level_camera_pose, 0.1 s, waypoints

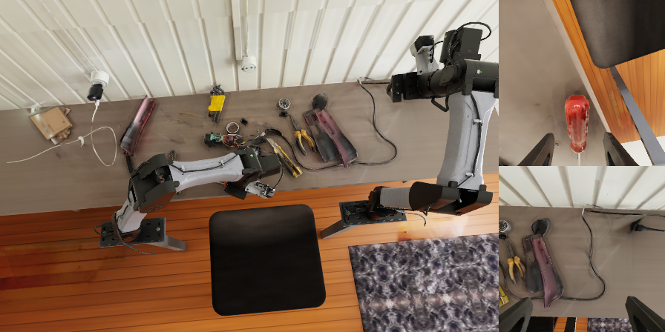R 417 709 463, -5 88 48, 99 0 11, 92. L -57 980 263, -19 98 5, -30 -1 -95, 49. Camera 1011, -1 95 32, 100 1 0
R604677366495588548599500511092 L486745316481598505470499405049

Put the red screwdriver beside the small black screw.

L485749316482598505470499405050
